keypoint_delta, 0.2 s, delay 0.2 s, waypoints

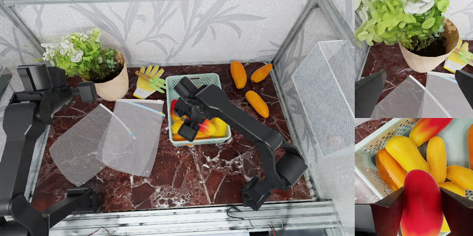R 65 687 322, -5 98 21, 50 -16 85, 37. L -349 549 379, -5 65 76, 100 -1 7, 86. Camera 834, 0 90 43, 100 0 0

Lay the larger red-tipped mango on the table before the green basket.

R512523444513500487506505480 L500500500
